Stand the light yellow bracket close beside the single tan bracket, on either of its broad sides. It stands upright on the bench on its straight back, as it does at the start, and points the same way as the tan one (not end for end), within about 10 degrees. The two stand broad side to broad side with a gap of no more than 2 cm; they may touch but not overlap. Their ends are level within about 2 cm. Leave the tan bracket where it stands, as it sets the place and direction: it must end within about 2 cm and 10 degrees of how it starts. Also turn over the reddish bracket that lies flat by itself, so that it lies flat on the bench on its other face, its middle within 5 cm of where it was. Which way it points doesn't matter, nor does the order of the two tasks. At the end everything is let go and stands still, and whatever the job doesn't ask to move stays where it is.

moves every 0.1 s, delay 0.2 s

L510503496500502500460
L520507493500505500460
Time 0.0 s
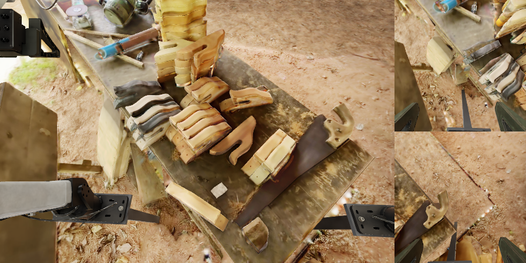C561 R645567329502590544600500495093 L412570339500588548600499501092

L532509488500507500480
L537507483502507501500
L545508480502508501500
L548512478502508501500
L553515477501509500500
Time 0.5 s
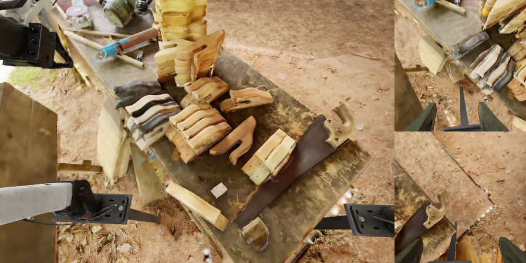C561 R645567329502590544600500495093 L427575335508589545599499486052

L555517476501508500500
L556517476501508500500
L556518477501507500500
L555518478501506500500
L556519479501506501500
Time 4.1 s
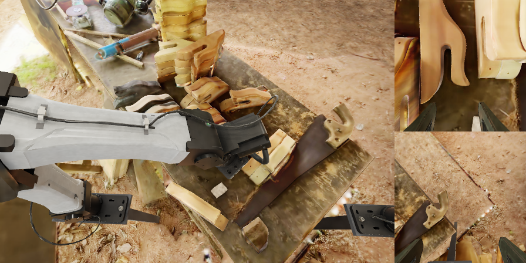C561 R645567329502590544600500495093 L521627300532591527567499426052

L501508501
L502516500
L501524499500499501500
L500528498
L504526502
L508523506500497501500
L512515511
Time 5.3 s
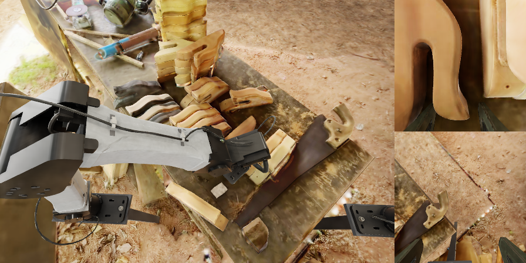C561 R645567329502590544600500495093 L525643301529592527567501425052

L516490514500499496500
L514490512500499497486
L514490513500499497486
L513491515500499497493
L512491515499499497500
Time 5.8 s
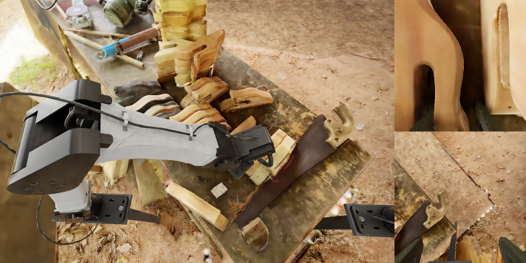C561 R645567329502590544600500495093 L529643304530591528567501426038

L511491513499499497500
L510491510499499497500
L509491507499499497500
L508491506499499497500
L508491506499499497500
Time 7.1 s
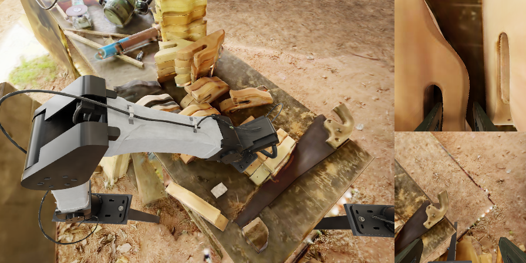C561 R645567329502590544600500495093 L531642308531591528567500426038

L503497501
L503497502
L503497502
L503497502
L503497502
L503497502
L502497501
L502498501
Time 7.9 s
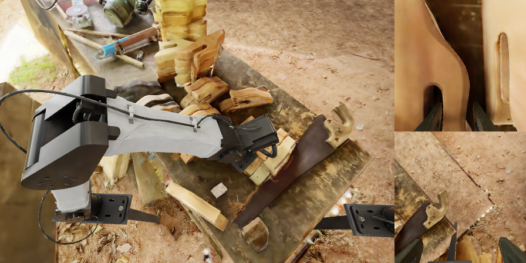C561 R645567329502590544600500495093 L531641308532591528567499426038

L501498500
L501498500
L501498500
L501498500
L501499500
L501499501
L501499500
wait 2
L501499500500499500463
L501499500500499500463
L501499500500500500475
L501499500500500500475
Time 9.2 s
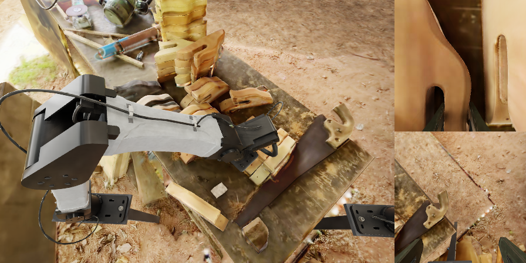C561 R645567329502590544600500495093 L532641308532591528567499426027

L501499500500500500475
R493502503502495499460 L499492499
R486505506504490498460 L498485498
R476507510508483496481 L497475497
R467505510511478495500 L497465497
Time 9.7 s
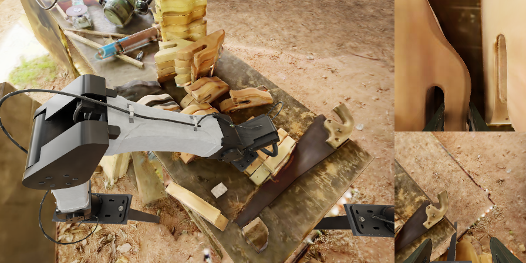C561 R644569330502590544600500497054 L531641308531591527567499426027

R458506510513472494500 L497453496501499497490
R453508511514469493500 L499441495502499494490
R447512511515465492500 L504428496503499491490
R444513510516463492500 L506420496503500491490
R440514506517462491500 L506417497501498487490
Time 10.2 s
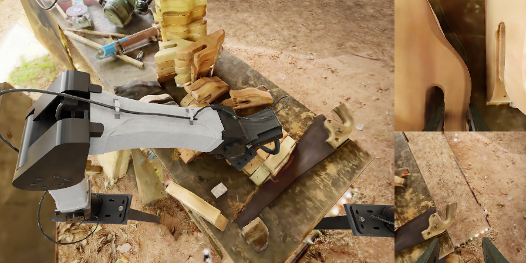C561 R629574338492581559595488530052 L527632306525594525567502426027

R437514503518462491500 L506417498499497484490
R436514498519462491500 L502431499493493476490
R436514494520463491500 L499446503487490469490
R436513489521463491500 L493461504482488466490
R436513485522464491500 L485477499478488469490
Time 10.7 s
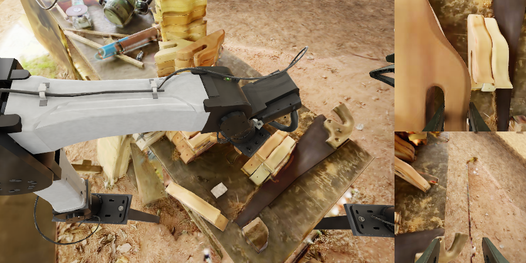C561 R603581343468565568568466565052 L533606308545586523569483430027

R437513480523465492500 L486485493476489469490
R438514477523465493500 L487486490474491469490
R440513472524466493500 L487483489474491468490
R441513469525467494500 L487481490474491468490
R442516466525468494500 L487482489474492469490
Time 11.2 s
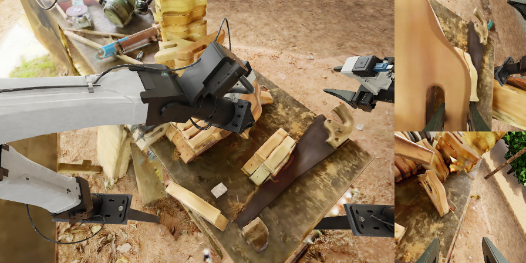C561 R576586339441546566532439572052 L533598313577562517561437452027

R444519464525469494500 L487484490474493471490
R448519460526470495500 L487487490475494474490
R451518457527470497500 L488488491477494476490
R456517455527471498500 L488489492479495478490
R459517453526472499500 L488489493480495479490
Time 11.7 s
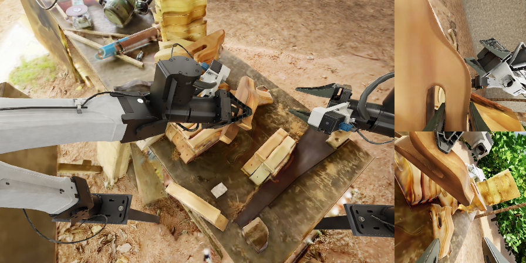C561 R552589325417524550506414550052 L532590314594529517532408477027

R464516454525474499500 L488491495482495482490
R468515457523476500500 L490494495483496484490
R473512462521480500500 L491498497485496487490
R477511465519482500500 L492503499487496490490
R482508470516485501500 L494510499489497496490
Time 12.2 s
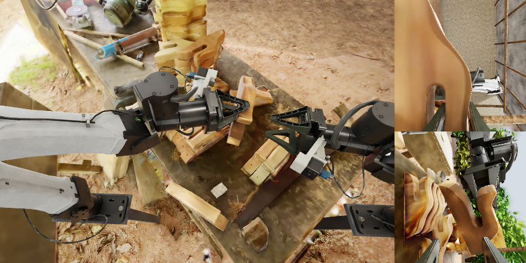C561 R536593309404508527497402520052 L530581314598503519504400494027

R486507475513487501500 L495512499492498500490
R491505483508491500500 L495509498496498501490
R495503488505494500500 L495507497
R497499492503496500500 L495507497
R497500493502497500500 L495507497
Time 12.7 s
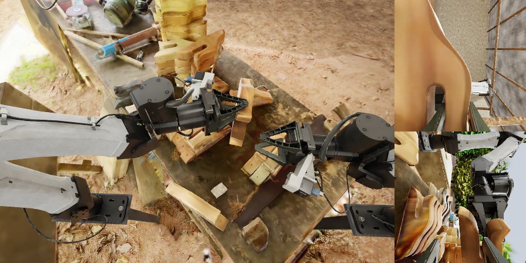C561 R531595302401504515497400505052 L530581315598500521500400502027

R498500494 L495507496
R498500495 L495507496
R498500495 L495507496
R498500495 L495507496
R498500495 L495506496
R498500495 L497503496
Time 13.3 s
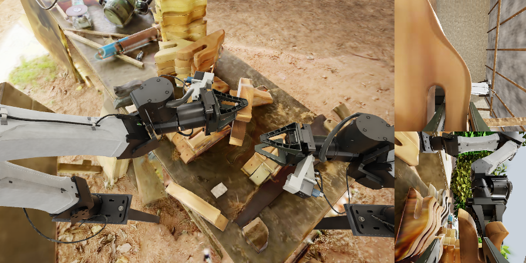C561 R531595301401504514497400504052 L529582315598501521501400503027

R498500495 L498497497
R498500496 L499496497
R498500497 L499496496
R499500498 L499496496
R499500498 L499496496
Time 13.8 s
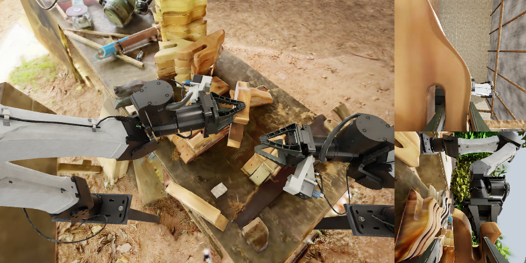C561 R531595300401504513497400504052 L529584315597503522502400504027

L499496496
L499496496
L498496497
L498496498
L499495498
L499494498
L499494498
L499494498
L499494498
R491500502500500502500 L499497499
R482501504500501503500 L500501500500500500490
R474500508500501504500 L500502500
R471495512501502506500 L501502500
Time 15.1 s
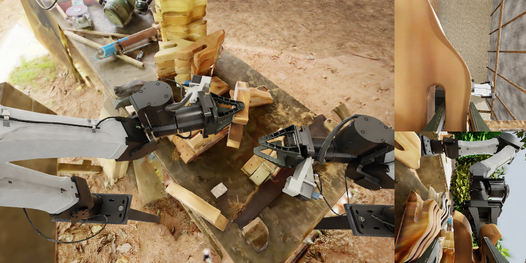C561 R529597299401504511497400503052 L528584315597502523501400504027

R475493521501504506500 L501502500
R481494525499504505500 L501502500
R488493521499504504500 L501502500
R494492522499504503500 L501502500
R498492523499503503500
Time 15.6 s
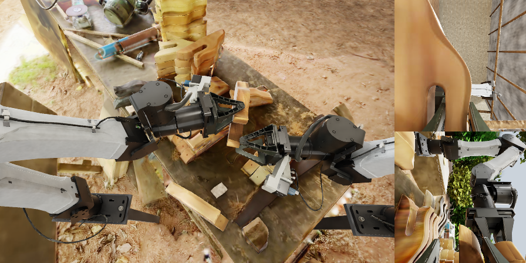C561 R519598302400499509501400501052 L528584315597502523502400504027

R500492525499503503500
R501493520498503502500
R500491516498502502491
R500490516499501502491
R501490518
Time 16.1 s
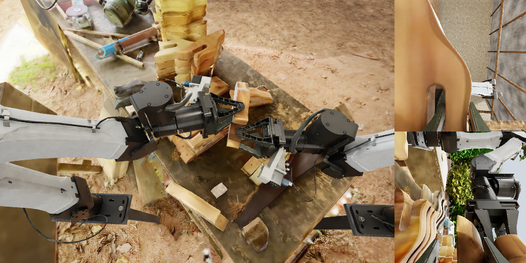C561 R519597307401498511502400501048 L528584315597503523502400504027

R501491518
R501492516
R500493513
R500494511
R500495510
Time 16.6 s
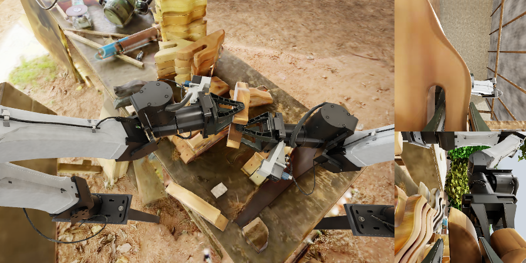C561 R519595310401497511503400500044 L528584315597503523502400504027

R501495510498502501500
R501495511498502501500
R501496508
R500497507
R500497506
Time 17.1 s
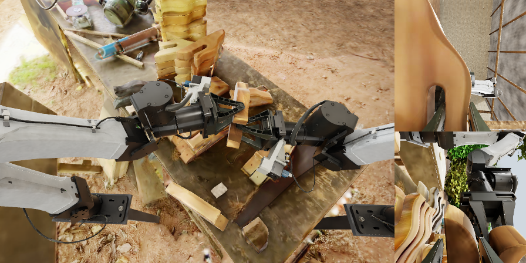C561 R519595311401497511503400501044 L528584315597503523502400504027

R500497506
R500497506
R500497506
R500497506
R500497506
R500497506
R500498506
R501499504
R500499502
hold
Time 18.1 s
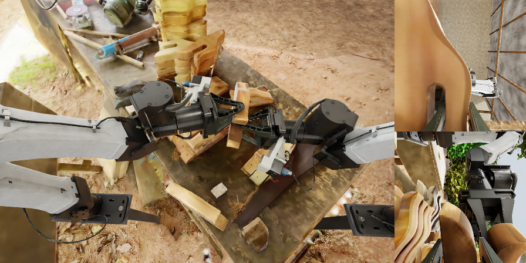C561 R519594312401497512504400502044 L528585315597503523502400504027

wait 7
R500499501500501500460
R500499501500500500460
R500498500500500501468
R500498500500500501468
R500499500500500500468
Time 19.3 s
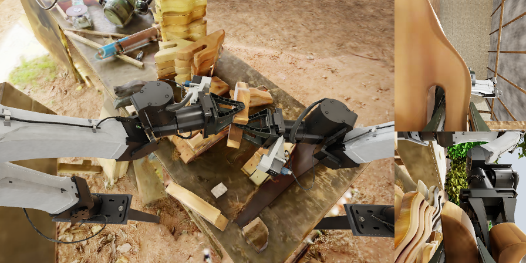C561 R519595312401497512503400502033 L529585315597503523502400504027

L500500500500500500514
L500500500500500500511
R500498500 L500500500500500500510
R501496500 L499502499
R501496500 L499502499
R501496500 L499502499
R501496500 L488502497
R501496500 L477502494
R501496500 L460502490
R501497500 L447501488500500501500
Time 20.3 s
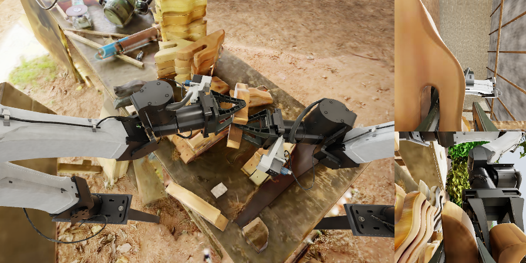C561 R519595313401498512502400504033 L528584315597503523502400504038

R501498499499501498490 L435500492501500506500
R501499498497502495490 L429500493502500512500
R501496497495504491490 L425496500505500520500
R501486496496505491490 L427491504508502525500
R501480497496507489490 L433478510512504527500
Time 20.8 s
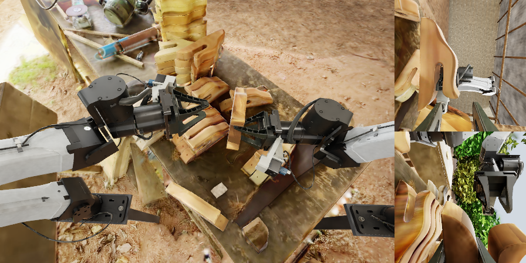C561 R519601313401510513491401512033 L501585315594520529518402511038

R498479495496507487490 L437466514518506527500
R497478494494507484490 L438467516520508529500
R496478495493508482490 L438474520520508531500
R496478496493509480490 L437479523519508533500
R496478497492510480490 L434483526518507536500
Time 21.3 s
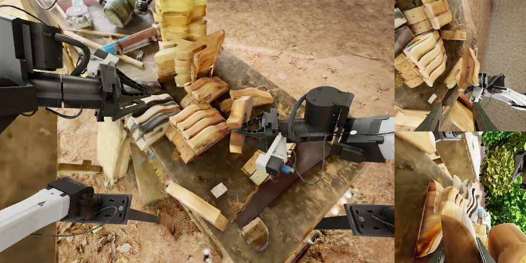C561 R521604312412545517462413532033 L469579321574559532558420512038

R495479497491510480490 L430484528517506538500
R495482498491511480490 L426487528515504540500
R493491498489511478490 L425490526512503541500
R494503497487511476490 L425492523509501541500
R494509497487510475490 L431494519506500537500
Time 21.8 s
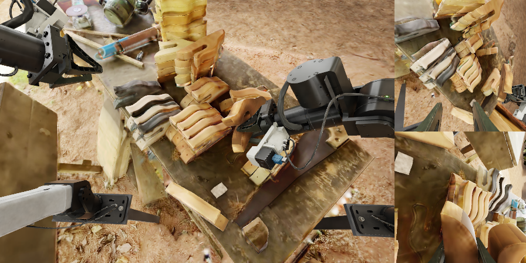C561 R523601310438577515439441552033 L441573332543580542588453501038

R494509496487510475490 L436496515503499534500
R494510495488509477490 L446498510501498528500
R493511494488509479490 L453499508500498524500
R494513494490508481490 L468501503499498516500
R494513494491507483490 L480502500499499509500
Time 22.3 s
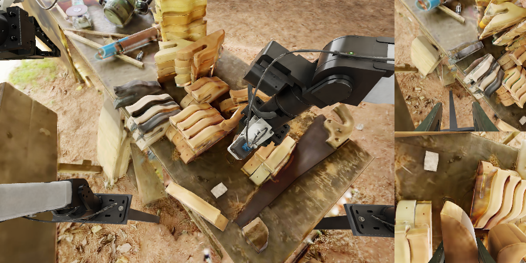C561 R526606309475597501431481570033 L417569339508587549600491500038

R494512493493505486490 L489503499499499505500
R495511493494504489490 L492503499499498503500
R495508493497502493490 L494503499
R496506492498500496490 L495503499
R497504492 L496503499
